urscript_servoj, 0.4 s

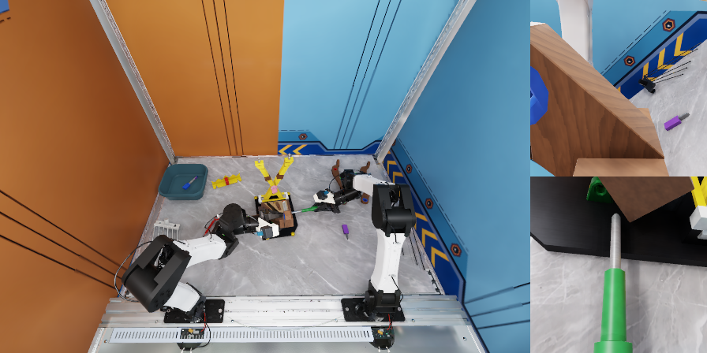R joints 0 126 87 -54 -53 -104, 389 -166 36, -5 79 -61, 98 16 12, 20. L joints -35 84 30 55 48 44, 235 -12 213, 13 -99 0, -70 -9 -71, 33. Camera -129 51 876, 64 1 -76, 0 -100 -1
servoj([0.0051, 2.2000, 1.5178, -0.9422, -0.9168, -1.8150]) # right
rq_move(202) # right
servoj([-0.6086, 1.4651, 0.5225, 0.9627, 0.8347, 0.7719]) # left
rq_move(167) # left

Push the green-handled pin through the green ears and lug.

servoj([0.0098, 2.2327, 1.5035, -1.0036, -0.9572, -1.8002]) # right
rq_move(255) # right
servoj([-0.6092, 1.4638, 0.5226, 0.9754, 0.8325, 0.7694]) # left
rq_move(255) # left
